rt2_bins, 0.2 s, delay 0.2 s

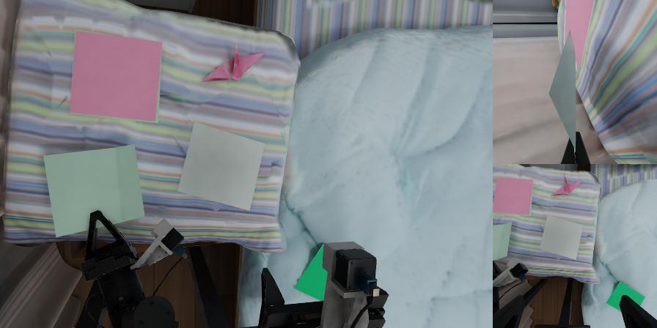R 278 -182 523, 45 1 -89, 0 -100 -1, 95. L 305 86 309, 87 34 -36, -35 -9 -93, 0. Camera 456 -5 929, -10 -24 -97, 3 -97 24

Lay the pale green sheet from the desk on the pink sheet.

0 128 128 128 128 128 128 0 165 125 126 127 135 115 255
